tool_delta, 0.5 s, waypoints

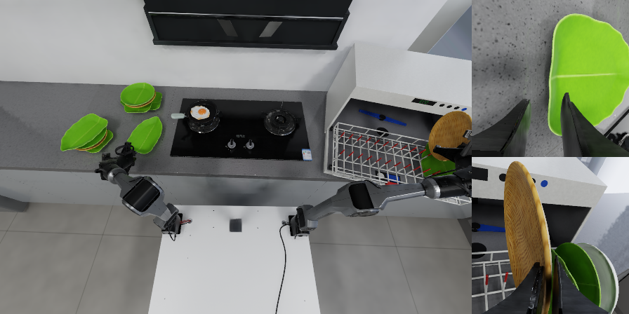R 749 535 336, 63 34 70, 77 -29 -56, 7. L -479 816 458, -7 72 69, 20 -67 72, 26. Camera 865, 1 88 48, 100 -1 0

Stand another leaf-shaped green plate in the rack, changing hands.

R480526521498501504493 L500500500500500500499
